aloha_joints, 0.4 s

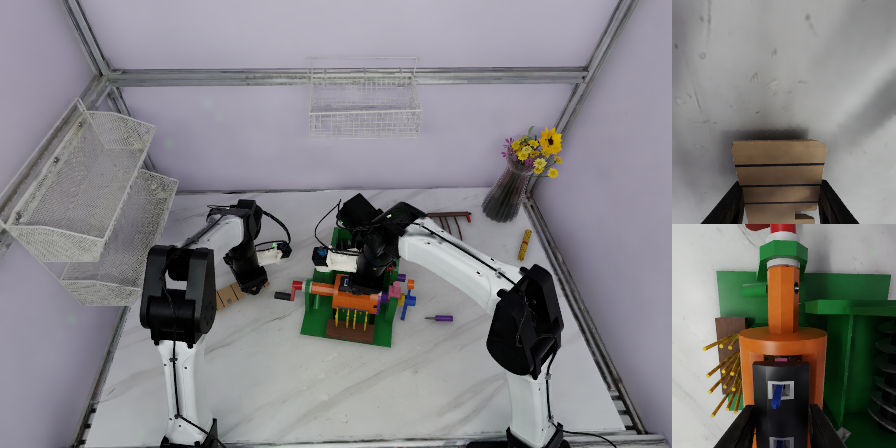R joints 41 115 106 -66 -5 -40, 329 -1 139, 12 22 -97, 98 -17 8, 35. L joints -7 123 92 -58 -2 53, 406 261 22, 1 3 -100, -87 -50 -3, 51. Camera -116 60 878, 64 -2 -77, -2 -100 0
[-0.114, 2.149, 1.600, -1.007, -0.040, 0.929, 0.54, 0.709, 2.016, 1.847, -1.149, -0.090, -0.696, 0.37]

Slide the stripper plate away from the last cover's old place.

[-0.185, 2.227, 1.733, -1.062, -0.040, 1.003, 0.11, 0.709, 2.014, 1.845, -1.147, -0.090, -0.694, 0.00]
